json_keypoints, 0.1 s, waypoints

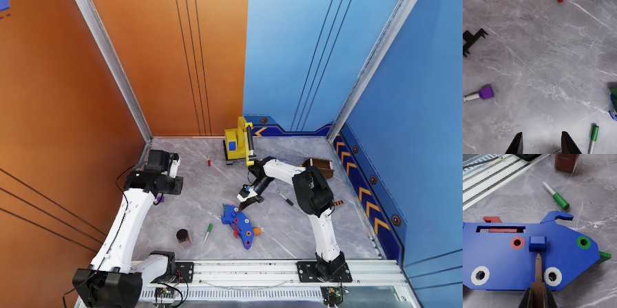R 246 5 66, -54 61 -58, 75 66 1, 10. L 267 275 218, 47 -7 -88, -14 -99 0, 34. Camera -128 55 874, 65 0 -76, 0 -100 0
{"right": {"points": [310.7, -68.4, 135.6, 235.1, -4.6, 66.0, 257.9, 15.4, 66.1]}, "left": {"points": [210.3, 283.7, 324.0, 263.0, 248.5, 218.5, 270.8, 302.2, 218.4]}}

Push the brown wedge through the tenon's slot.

{"right": {"points": [306.4, -63.7, 134.8, 234.5, 3.2, 65.1, 249.6, 16.4, 65.0]}, "left": {"points": [210.5, 283.3, 324.3, 262.9, 249.1, 218.4, 270.4, 302.5, 218.6]}}
